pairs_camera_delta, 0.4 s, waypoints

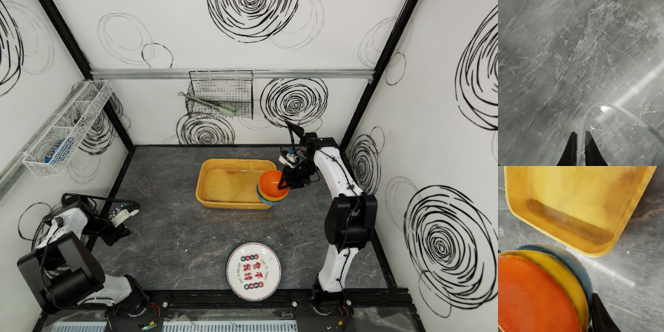R 129 78 848, -51 55 66, 83 11 55, 24. L -461 249 844, 25 40 88, 77 48 -43, 7. Camera 883, 1 -65 -76

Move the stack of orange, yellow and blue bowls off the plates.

R: position x=+149 y=+4 z=+102 rotation rx=-5.4 ry=+18.8 rz=+16.3 grip=-24 | L: position x=+0 y=+0 z=+0 rotation rx=+0.1 ry=+0.1 rz=+0.0 grip=-7
